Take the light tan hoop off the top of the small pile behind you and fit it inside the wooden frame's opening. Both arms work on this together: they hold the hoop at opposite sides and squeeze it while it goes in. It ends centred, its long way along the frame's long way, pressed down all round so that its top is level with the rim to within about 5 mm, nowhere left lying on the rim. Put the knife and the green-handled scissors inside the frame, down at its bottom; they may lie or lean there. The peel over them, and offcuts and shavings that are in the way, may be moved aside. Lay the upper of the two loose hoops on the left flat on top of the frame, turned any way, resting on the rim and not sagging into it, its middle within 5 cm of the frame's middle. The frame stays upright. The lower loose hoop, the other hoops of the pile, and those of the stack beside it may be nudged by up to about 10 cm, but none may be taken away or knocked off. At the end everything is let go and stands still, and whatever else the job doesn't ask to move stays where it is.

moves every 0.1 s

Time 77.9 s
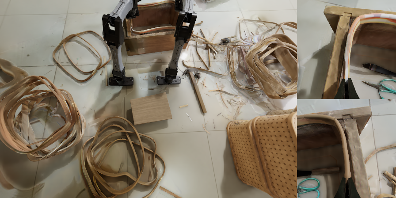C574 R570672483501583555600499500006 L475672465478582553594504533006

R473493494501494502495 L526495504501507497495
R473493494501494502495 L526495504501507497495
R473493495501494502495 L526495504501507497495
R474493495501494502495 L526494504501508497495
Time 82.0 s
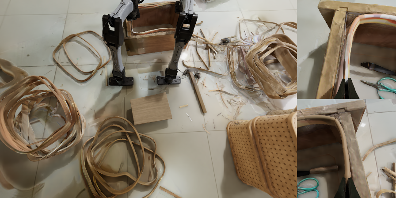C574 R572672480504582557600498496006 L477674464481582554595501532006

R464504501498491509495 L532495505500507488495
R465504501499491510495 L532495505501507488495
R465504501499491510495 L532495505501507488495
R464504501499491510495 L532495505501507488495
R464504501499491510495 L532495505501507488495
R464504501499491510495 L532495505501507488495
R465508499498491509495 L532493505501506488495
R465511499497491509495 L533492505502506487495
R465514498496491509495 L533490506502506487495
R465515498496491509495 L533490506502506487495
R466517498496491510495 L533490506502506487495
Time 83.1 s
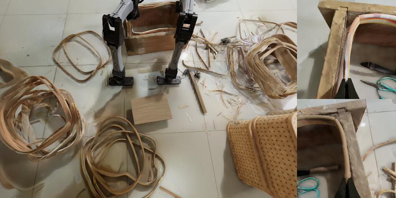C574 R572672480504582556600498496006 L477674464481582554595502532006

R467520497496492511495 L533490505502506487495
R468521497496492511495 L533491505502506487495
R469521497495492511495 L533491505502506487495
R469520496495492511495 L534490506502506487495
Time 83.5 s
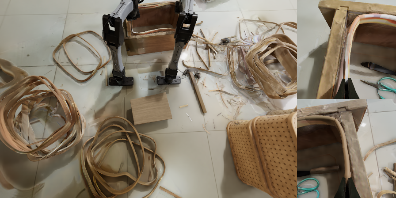C574 R571673480503582557600499496006 L477674464480582553595502532006

R469518496495492511495 L534490506502507487495
R469517496496492511495 L534489506502507487495
R470515496496492510495 L534488506503507487495
R470515496496492510495 L534488506503507487495
R470514496496492510495 L534488506503507486495
R470514496496492510495 L534488506503507487495
R470514496496492510495 L534488506503507487495
R479508498498493508495 L525487503503507489495
R488502500499493505495 L517486500503507491495
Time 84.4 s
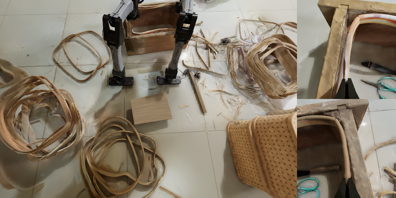C574 R571674480503583556600499496006 L477675464480583553595502532006

R497502499499494504495 L509487499503507493495
R505502500499495502495 L502487499503506495495
R510503499499498500514 L501488499503504497514
R514503498499501498509 L500489499503502498509
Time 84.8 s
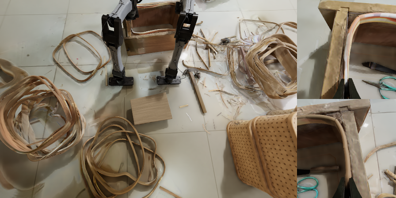C574 R571674481499582557600501501012 L476674464483583554596501529012

R511503498498501498505 L500489499502501498506
R514504497498502497500 L499488498
R513495497498502497500 L500479501
R513486497498502497500 L502472503
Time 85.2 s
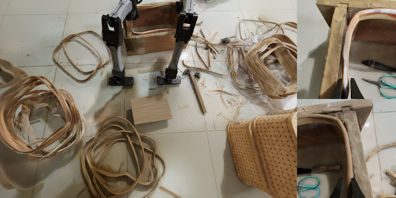C574 R571674480498584555600501501014 L476674463483584552596501529015

R513477498499502497500 L502461506504501499500
R513470499501503497500 L502459508505501499500
R515480489505499502500 L502475493507502495500
R516495474506496507500 L502489478510504491500
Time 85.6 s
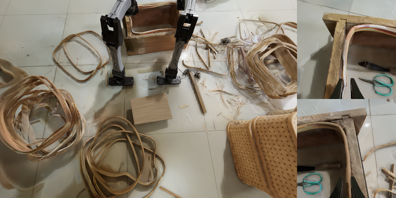C574 R572667478497583555600503501014 L476666463486581557596497528015

R514500473504496507500 L501494474507504492500
R508491470506495508500 L501488470507505491500
R502487472508493508500 L502489474509505490500
R503491469507493509500 L501495471507505490500
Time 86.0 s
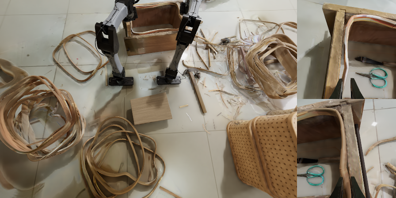C574 R575668469487580558599512505014 L477666454495577563596487523015

R504492479506495506500 L501493480505504493500
R502493482506495505493 L501493485505503493494
R501495483505495505493 L501494487505503494494
R503495482505496505500 L499495485504503494500
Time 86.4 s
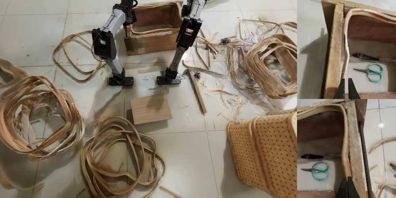C574 R575667464479577560598519510005 L477667448502575566596480520008

R504494484505496504500 L499492487505502495500
R503494486505497503500 L500491490505502495500
R503494487505497502500 L500493490504502495500
R503495487505497502500 L500494491504502496500
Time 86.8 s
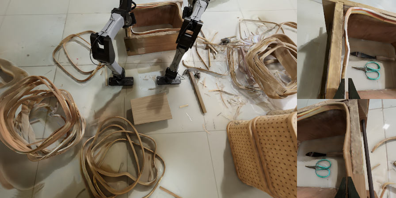C574 R576667461474575561596524513005 L477667445505572569595476518008

R503495486504497502500 L499494490504502496500
R503495489504498501500 L499493493503502497500
R503495491503499500500 L499492496503501497500
R502496493 L500492499502501498500
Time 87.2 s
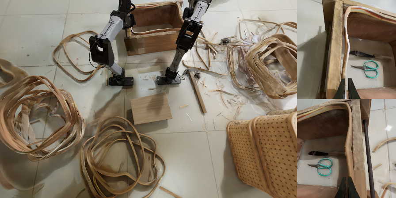C574 R576667459471573562596525515005 L477667443507571570595474517008

R503496494 L499493499
R504497494 L499493499
R504497494 L499493499
R504497495 L499493499
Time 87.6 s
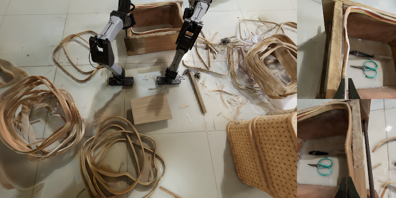C574 R576666458471572563596525515005 L477666443508571570595472517008

R502498498 L499494499
L500496500
L500498500
hold
L500498500
L500498501
L500498501
L500498501
L500498501
L500498501
L500498501
L500498501
L500498501
L500498501
L500498501
L500498501
L500498501
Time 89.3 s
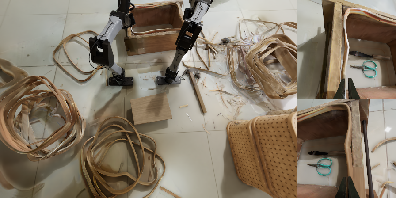C574 R576666458471572563596524516005 L477665442509570571595472516008

hold
hold
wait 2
R501503499 L500504500
R501506499 L499507500
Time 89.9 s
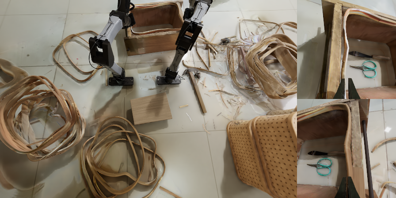C574 R577666458472572563596524515005 L477665443509570571595472516008

R501508498 L499509500
R501507499 L499514498
R500506498 L499519497
R500505499 L498523495
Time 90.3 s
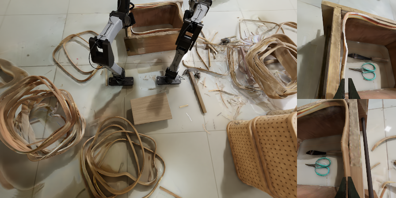C574 R577669457472572563596525515005 L477665444509568573594471516008

R500503498 L498521494497500501500
L499518494497500501500
R499498499 L499514494
R499498500 L499513495
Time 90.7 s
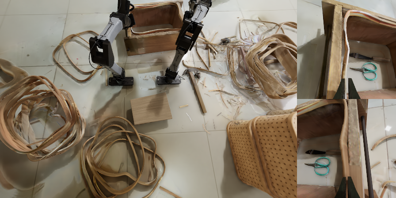C574 R577670457472572563596525515005 L476666444509568573594471516008

R499498500 L500513495
R499498500 L500514495
L500511496
L500507497
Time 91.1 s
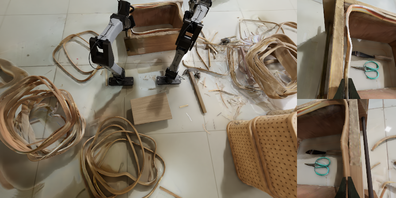C574 R577670457472572563596524515005 L476669443509570571595472516008

L501503498
hold
hold
hold
R499504500 L500503500
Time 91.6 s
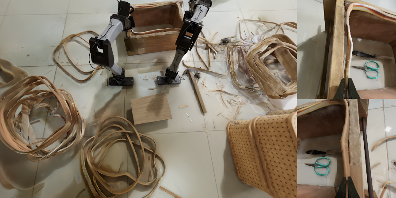C574 R577670457472572564596524515005 L476670443509570571595472516008

R499507500 L500506500
R499509499 L500508500
R499509499 L500508499
R499512499 L500508500
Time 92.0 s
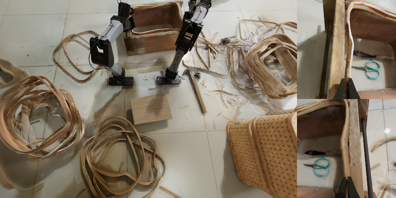C574 R577671457472571565596523516005 L476671443509569572594471516008

R499515499 L500509499
R500515499497501502500 L500509499
R500515498496501502500 L500509498
R500515498495501502500 L500509498497501500500
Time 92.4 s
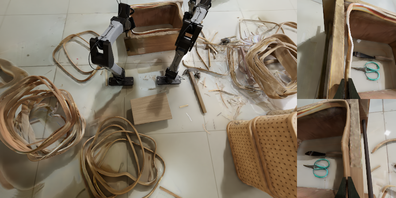C574 R577671458471569566596523517005 L476671443509568573594471516008

R501515497495501501500 L500509498497501500500
R501514498495501501500 L500509498497501500500
R501515498495501501500 L500509498497501500500
R501514498495501501500 L500509498497501500500
R501514498495501501500 L500509498497500500500
R501514498496501501500 L500509498497500501500
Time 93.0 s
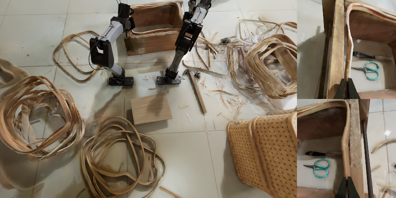C574 R577671458471569566596523517005 L476671443509568573594470515008

R501513499496501501500 L500508498
R501512498496501501500 L500508498
R502510499497501500500 L500506499
R502510499497501500500 L500506499
R502510499496501500500 L499506499
R502510499496501500500 L499505500
R502509500497501500500 L499505500
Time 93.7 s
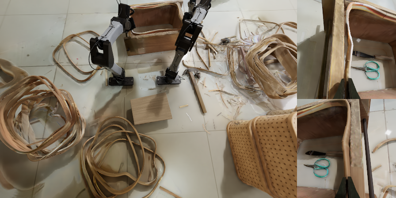C574 R577671457471569566596524518005 L476672443510569572594471515008

R502509500497501500500 L499504500
R502509500497501500500 L499503500
R502508500 L500502500
R503522495493502500500 L499508498497500501500
R505535491488504500500 L499514497495500501500
R507548487483505500500 L499519495494500501500
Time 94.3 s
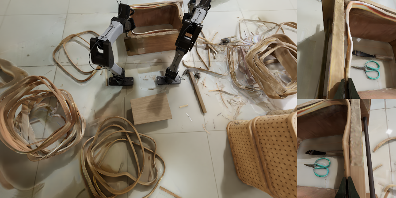C574 R576673457470570565595525517005 L476673443510569572594471515008

R509557484480506499500 L499525493492500502500
R509555485480506499500 L498523493492500502500
R509550485481506498500 L498522493493500502500
R509550485481506498500 L498520493493500502500
R509550485481506498500 L498520492493500502500
R509544487483505498500 L498520493493500502500
R508537488485505498500 L498520493493500502500
R507523491488504498500 L498518493494500502500
R505509494492503499500 L498517493494500502500
R504499497495502499500 L498516493494500502500
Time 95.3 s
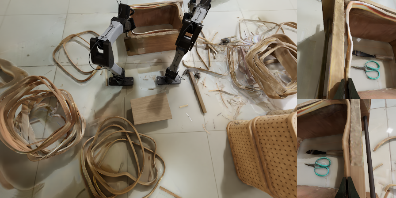C574 R576673457470570564595526517004 L476673443510569572594471515008

R504500497495502498500 L498516493494500502500
R503485500499501498500 L498502496496500501500
R502469504502500498500 L498488498498500501500
R502469505504500498500 L499485499499500501500
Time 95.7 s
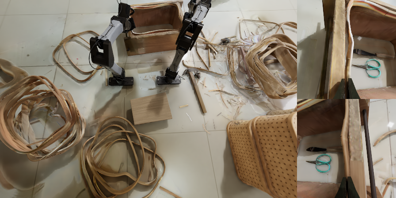C574 R577672455470575559595528513004 L476673442509571569595472516008

R502471508507500498500 L500482502
R502473509508499498500 L501479505503499499500
R502474509508499498500 L501476506505499499500
R502474509508499497500 L501473507506499498500
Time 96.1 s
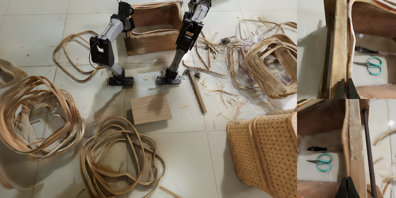C574 R577672455470575559595528513004 L476673440508574567595474517008

R502473509508499497500 L501471507506499498500
R501478507507499498500 L502469509507499498500
R499485504505500499500 L502468510508499498500
R498490501503500500500 L502468510509499497500
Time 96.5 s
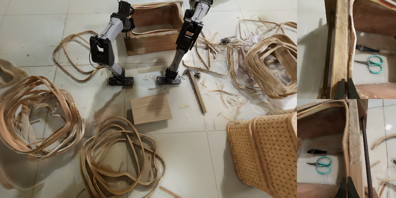C574 R578668457471573562596525514004 L476673440508576565595475518008

R498491501503499500500 L502468510510499497500
R498492501 L502468510510500497500
R498493500 L502468510510499497500
R499495500 L502468510510500497500
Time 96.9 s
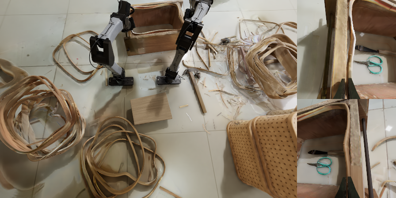C574 R577667457471572563595525515004 L476671441508575566595474517008

R499496500 L502471509509499498500
R500497500 L501478506507499498500
L500486502504499499500
L500491501
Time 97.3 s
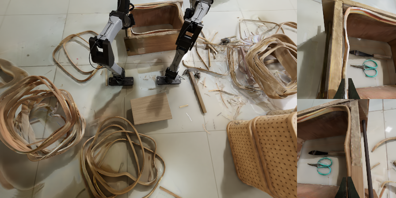C574 R577666457471572563596525516004 L476666443509571570595472516008

L500495500
hold
hold
hold
hold
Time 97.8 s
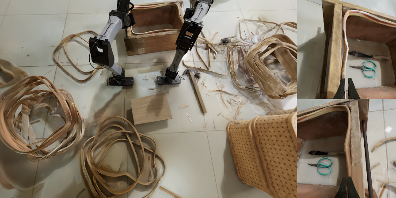C574 R577666457471572563596525516004 L476665443510570571594471516008

R503499497500501500500 L494501498500499501533
R506498495500502500500 L489501495500498501533
R514496489500505500500 L477501489499496503516
R521495484499507500500 L465505483498493504500
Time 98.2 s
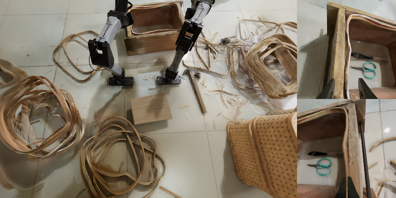C574 R580664456473571565596524513004 L472662441507568573594471519040

R517498486499506500500 L472509486497495505500
R516500485498506501500 L471516484495496506500
R517501482498506501500 L467522482493495506500
R520501480497507502500 L461523480493494507500
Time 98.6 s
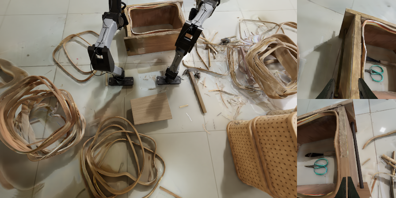C574 R586661451479570568597524506004 L461661437499568573593474527040

R520501478497507501500 L462523479494494507500
R519501478498507501500 L462526478494495507500
R518500479498507501500 L464529479493495506500
R516501478498506502500 L465531479492496506500
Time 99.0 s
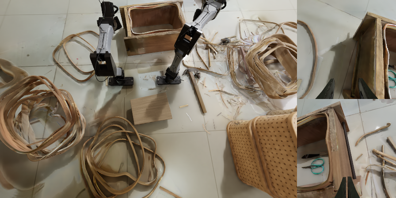C574 R593658445485570570597523498004 L448663431487569572591479536040

R514504480497506502500 L467533480492496506500
R513504482497505502500 L469534481493497505500
R508505485497504502500 L469533481494497505500
R506505489498503502500 L468534481494497504500
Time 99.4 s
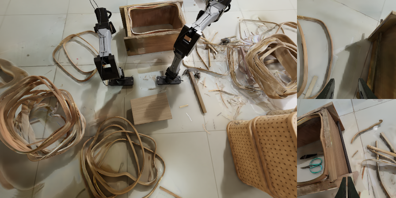C574 R598656440489570570597524492004 L435669426476569568588485546040

R504505491 L471533481494498504500
R502507493 L471534481493499503500
R500508495498500502500 L471534481493499503500
R499508496 L473533482494499503500
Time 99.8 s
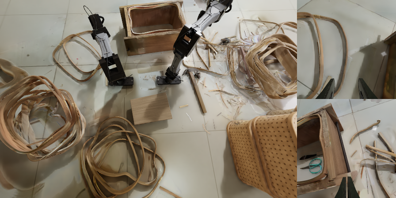C574 R599656439490570571597524491004 L422675420467569564584490554040

R499508496497500502500 L474534482494499502500
R499508496497500502500 L474534482494499502500
R500509496497500502500 L477533483494499502500
R501507498 L487530487494501500500
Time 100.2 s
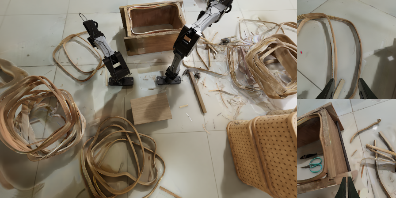C574 R598656438489571570597524491004 L411679415459567561580495560040

R500507498 L490529489493502499500
R500506499 L491528491494502498500
R500506500 L491529491494501498500
R500506500 L495529491495501498500
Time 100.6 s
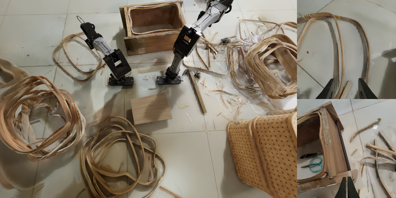C574 R598656438489571570597524491004 L406681413455567559578498562040

R500506500 L497527492495502498500
R500505500 L498526493495502497500
R500505500 L499525494495502497500
R500504500 L499526494495502497500
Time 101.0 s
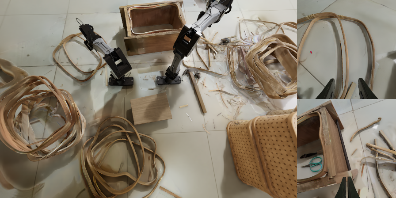C574 R598657438489571569596525491004 L403683412453567558577499563040

R501503500 L499526494495502497500
R501502501 L500525494495502496500
L503524495495502496500
L505522496496503496500
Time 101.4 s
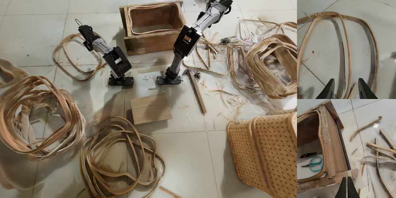C574 R598658438488572569596525490004 L401684411452567557577500564040

L506521497496503496500
L506522497496503496500
L506521497496503496500
L506521497496503496500
L505517497497502496500
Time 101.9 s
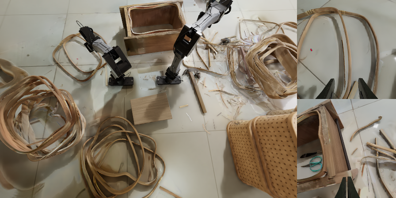C574 R598658438488572569596525490004 L402687410455569556578500563040

L503509498
L502504499
L501502500
hold
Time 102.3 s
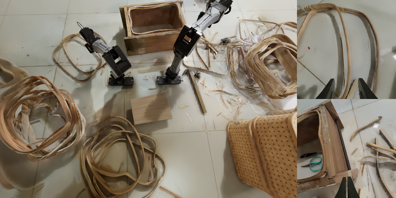C574 R598658438488572569596525490004 L403689410456571556578499562040

hold
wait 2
L498506503500499500494
L495512507500499500494
L492524512
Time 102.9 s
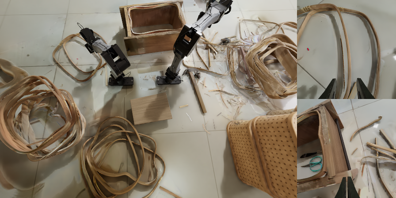C574 R598658438488572569596525490004 L401691412456570557578499562035

L490532515499497500500
L492531514498497499500
L493532514498496498500
L489531516499495500500
